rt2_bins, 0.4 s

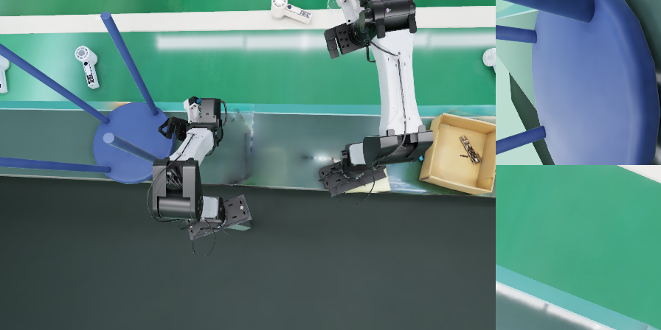R 277 -278 297, 44 0 -90, 0 -100 0, 95. L 295 270 91, 46 75 -47, -15 -46 -88, 94. Camera -136 37 1037, 25 4 -97, -32 -94 -12

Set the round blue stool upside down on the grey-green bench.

0 128 128 128 128 128 128 0 124 119 164 116 133 129 0
